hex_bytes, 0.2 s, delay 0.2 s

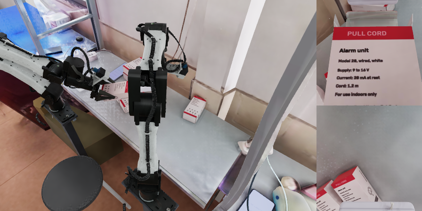R 4 541 639, 7 98 17, -4 17 -98, 54. L -198 608 663, 92 40 3, -5 19 -98, 65. Camera 750, 0 73 69, 100 0 0

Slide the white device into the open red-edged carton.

7E88038077F97FD7F688D800800800800800800561
